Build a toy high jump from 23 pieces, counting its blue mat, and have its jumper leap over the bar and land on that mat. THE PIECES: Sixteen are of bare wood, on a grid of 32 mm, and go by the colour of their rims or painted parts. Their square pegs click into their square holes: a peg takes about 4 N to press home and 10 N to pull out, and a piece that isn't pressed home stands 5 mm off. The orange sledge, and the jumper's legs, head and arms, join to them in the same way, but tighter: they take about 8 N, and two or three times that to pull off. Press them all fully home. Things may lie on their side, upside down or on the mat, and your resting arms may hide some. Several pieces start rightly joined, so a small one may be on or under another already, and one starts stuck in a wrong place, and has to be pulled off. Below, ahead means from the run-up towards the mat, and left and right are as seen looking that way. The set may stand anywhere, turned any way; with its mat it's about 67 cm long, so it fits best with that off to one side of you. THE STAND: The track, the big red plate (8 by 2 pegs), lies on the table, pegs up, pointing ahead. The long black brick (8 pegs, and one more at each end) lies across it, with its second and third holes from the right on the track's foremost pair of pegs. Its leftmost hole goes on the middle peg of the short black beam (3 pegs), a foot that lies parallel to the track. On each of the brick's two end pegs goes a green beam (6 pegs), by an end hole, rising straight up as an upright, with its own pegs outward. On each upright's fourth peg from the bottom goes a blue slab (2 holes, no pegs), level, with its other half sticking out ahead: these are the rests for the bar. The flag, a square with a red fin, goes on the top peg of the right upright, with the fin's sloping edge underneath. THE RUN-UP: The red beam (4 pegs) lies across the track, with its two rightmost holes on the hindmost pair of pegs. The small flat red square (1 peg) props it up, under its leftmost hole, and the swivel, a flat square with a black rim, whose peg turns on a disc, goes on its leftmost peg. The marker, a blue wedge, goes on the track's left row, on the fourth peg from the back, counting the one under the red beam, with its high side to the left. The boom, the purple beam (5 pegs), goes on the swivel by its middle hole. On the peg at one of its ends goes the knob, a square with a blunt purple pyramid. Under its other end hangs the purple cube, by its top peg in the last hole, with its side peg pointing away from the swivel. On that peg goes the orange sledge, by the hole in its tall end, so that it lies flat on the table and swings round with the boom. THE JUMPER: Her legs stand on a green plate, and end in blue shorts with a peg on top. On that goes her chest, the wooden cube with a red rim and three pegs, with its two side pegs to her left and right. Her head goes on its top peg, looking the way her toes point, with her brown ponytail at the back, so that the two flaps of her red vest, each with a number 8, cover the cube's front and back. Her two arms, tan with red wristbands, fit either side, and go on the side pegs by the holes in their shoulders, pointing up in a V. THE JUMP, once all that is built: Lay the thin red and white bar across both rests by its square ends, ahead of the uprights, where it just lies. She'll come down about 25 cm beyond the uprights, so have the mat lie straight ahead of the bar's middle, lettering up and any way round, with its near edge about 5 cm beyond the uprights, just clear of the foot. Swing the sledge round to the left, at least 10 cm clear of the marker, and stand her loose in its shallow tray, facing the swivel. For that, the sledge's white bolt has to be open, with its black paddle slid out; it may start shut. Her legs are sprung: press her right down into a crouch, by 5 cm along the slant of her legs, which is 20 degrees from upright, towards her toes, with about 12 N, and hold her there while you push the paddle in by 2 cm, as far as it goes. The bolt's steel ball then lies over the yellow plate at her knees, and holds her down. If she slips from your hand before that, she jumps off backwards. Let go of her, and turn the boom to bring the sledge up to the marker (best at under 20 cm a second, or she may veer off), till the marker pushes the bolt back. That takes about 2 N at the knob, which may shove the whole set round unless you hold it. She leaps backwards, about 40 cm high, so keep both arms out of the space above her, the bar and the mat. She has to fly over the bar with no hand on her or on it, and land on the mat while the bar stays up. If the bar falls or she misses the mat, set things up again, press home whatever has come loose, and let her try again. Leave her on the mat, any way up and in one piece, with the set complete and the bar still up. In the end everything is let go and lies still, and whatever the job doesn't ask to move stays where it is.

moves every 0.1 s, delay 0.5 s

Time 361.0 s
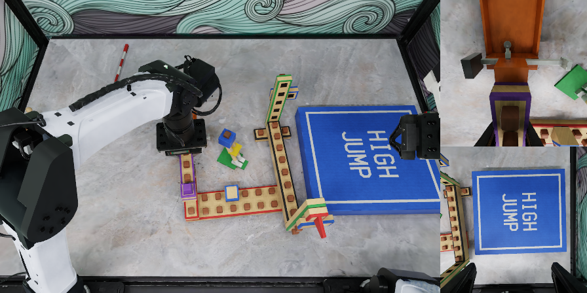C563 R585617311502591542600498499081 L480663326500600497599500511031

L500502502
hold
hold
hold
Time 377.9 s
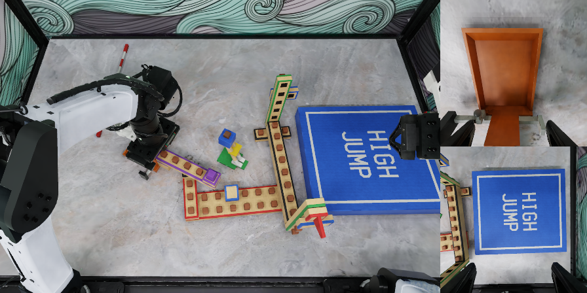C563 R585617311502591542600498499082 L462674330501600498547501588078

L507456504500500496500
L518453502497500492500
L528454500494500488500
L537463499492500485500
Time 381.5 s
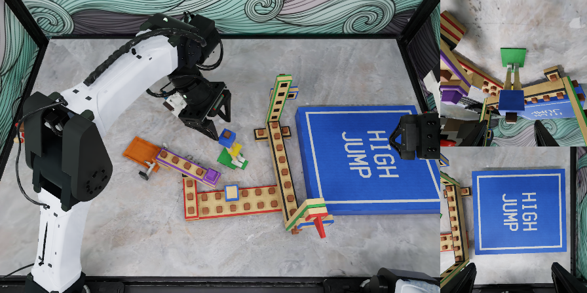C563 R585617311502591542600498499082 L501649334544586475547502588053

L503505498501501499500
L507510496
L509516495
L510516493
L509512495
L507509497
L506507498
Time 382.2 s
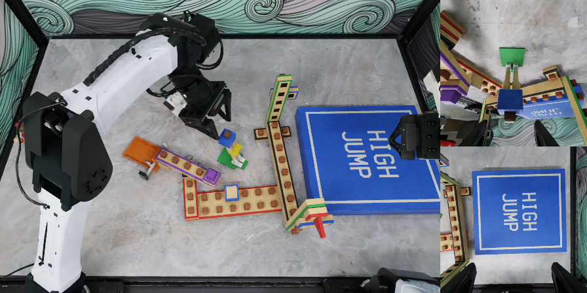C563 R585617311502591542600498499082 L501649334544586476547501588053

L505507498
L505506497
L505506496
L504507496
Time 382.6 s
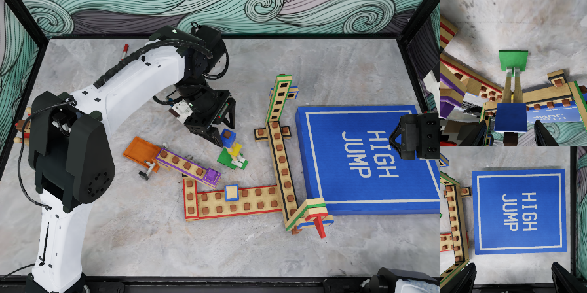C563 R585617311502591542600498499082 L504654332544586475548502588053

L503507496
L502505496
L501503497
L501502496
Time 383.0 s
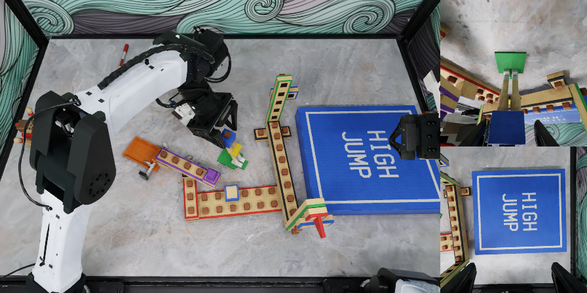C563 R585617311502591542600498499082 L505656333544586476547500588053

L501501496
L500501496
L500500497
L500498498
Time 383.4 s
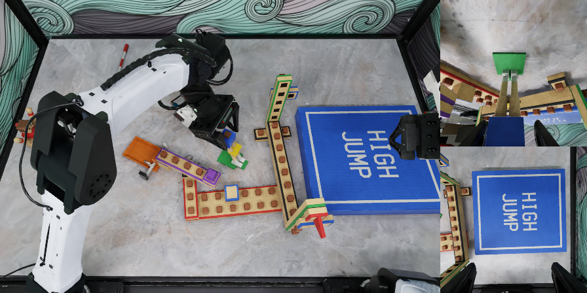C563 R585617311502591542600498499082 L506658332545586476547500588053

L500497500
L500496500
L500495500
L500495501
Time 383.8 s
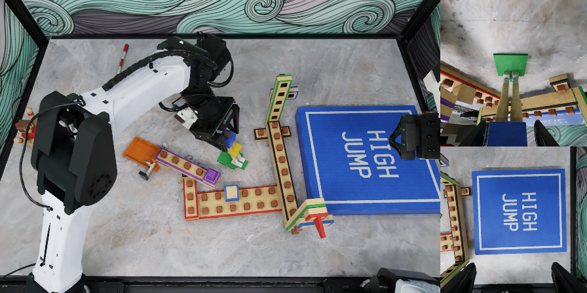C563 R585617311502591542600498499082 L506659332544586475547501588053

L500495501
L500496500
L500497501
hold
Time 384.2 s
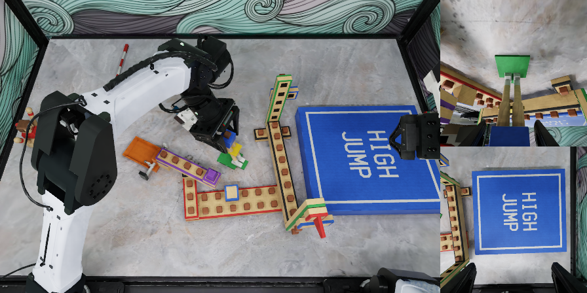C563 R585617311502591542600498499082 L506660331544586475547501588053

hold
hold
L500500500500500501466
L500500500500500501466
L500500500500500501481
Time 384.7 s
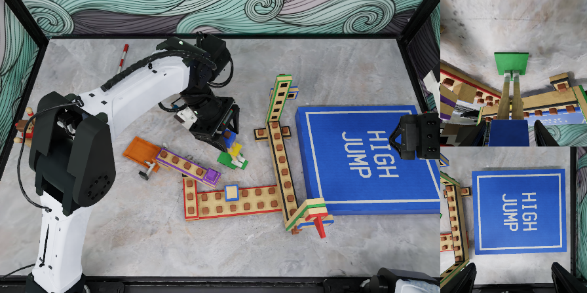C563 R585617311502591542600498499082 L506658331545586476547500588053

L500500500500500501488
L500500501500500501488
L500501501500500500488
hold
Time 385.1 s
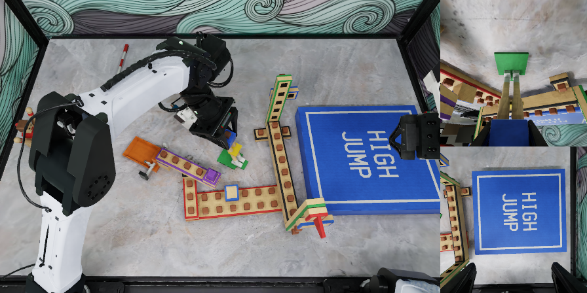C563 R585617311502591542600498499082 L506658331545586476547500588034

L499503500
L499503500
L499503500
L499503500
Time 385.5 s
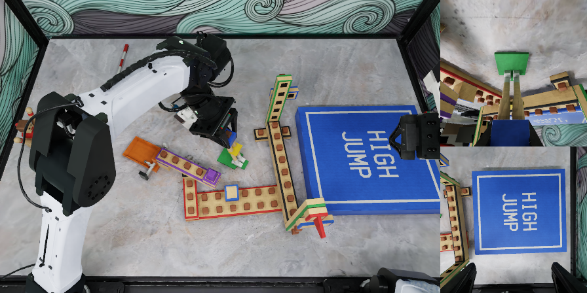C563 R585617311502591542600498499082 L506658331545586476548500588031

L499503500
L499503500
L499503500
L499503500
L500503500
L500503500
L500503500
L500503500
L500499500
L500494500
L499485500
L498475501
L489468507502499500490
L480468510
L467474513503499500490
L458476518504499500490
L455478519506500499490
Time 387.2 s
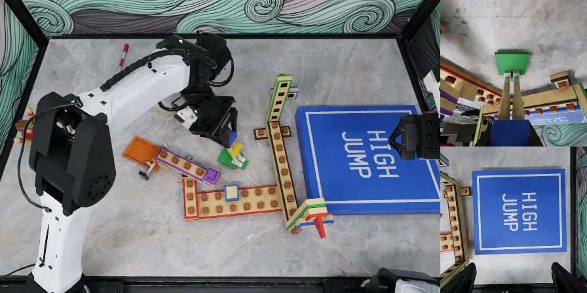C563 R585617311502591542600498499082 L506657331544586476548500588031

L456475518508501498490
L458472518510502498490
L459472517510502498490
L470477511508502498490
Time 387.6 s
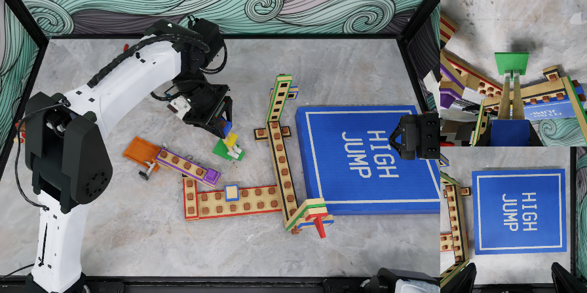C563 R585617311502591542600498499082 L501651335545586477546500589031

L469478510508502499490
L466477510508502499490
L459475511508502499490
L466477508508502499490
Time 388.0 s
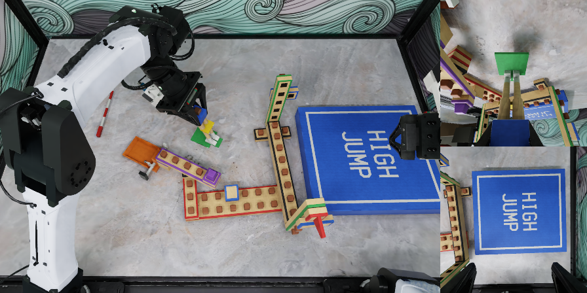C563 R585617311502591542600498499082 L488648342546587482543496590031

L465478503507502499490
L465479496505503500490
L458481492503503500490
L455488484499503501490
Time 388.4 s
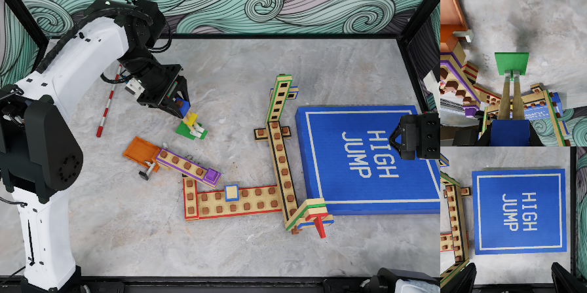C563 R585617311502591542600498499082 L478647345547587485543493590031

L454495477496503502490
L460498472495504502490
L470502471494505501490
L477503474495506501490
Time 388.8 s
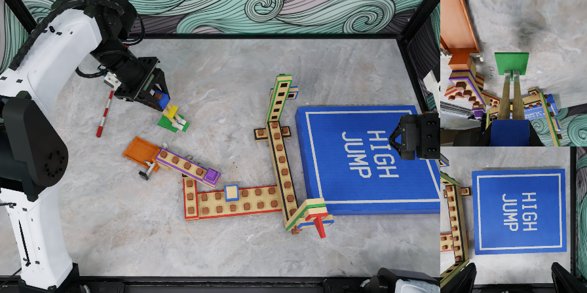C563 R585617311502591542600498499082 L467644348548587488542489590031

L483504477496505501490
L489500483498504500490
L493500488500503500490
L496499493502503500490
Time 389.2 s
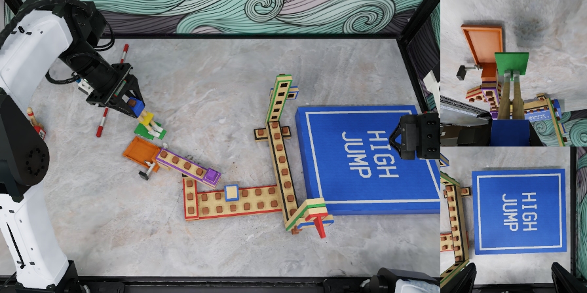C563 R585617311502591542600498499082 L453646343546587483541495591031

L497500495502502500490
L497500497503502500490
L497497498503501500490
L498497499503501500490
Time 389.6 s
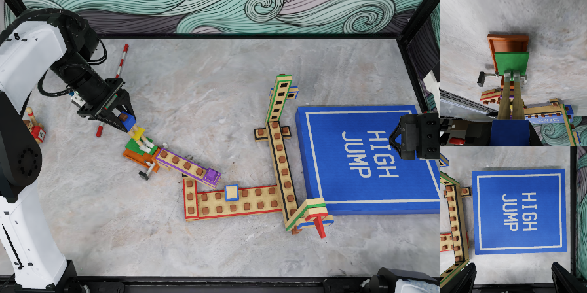C563 R585617311502591542600498499082 L449650337545586475544502590031

L498497500504501500490
L499498499504501500490
L499497499503501500490
L499495500504501500490
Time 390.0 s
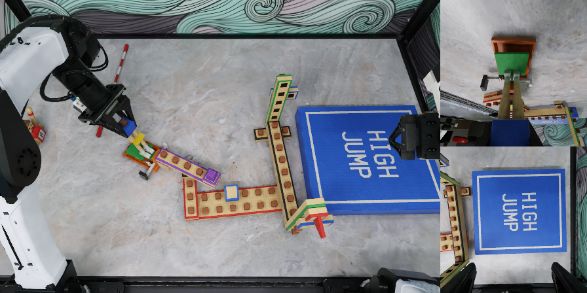C563 R585617311502591542600498499082 L448653335545585473545504589031

L499492501504501500490
L499492499503501500490
L499490499
L499490499
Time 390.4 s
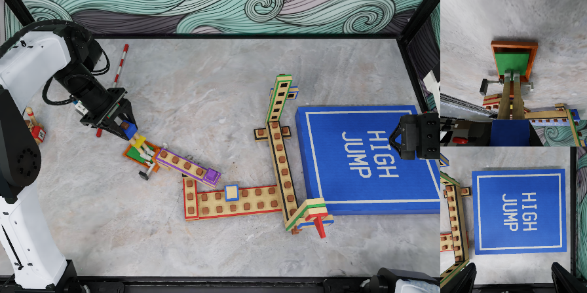C563 R585617311502591542600498499082 L448656335545585473546504589031

L499490499
L499490499
L499491499
L499493498
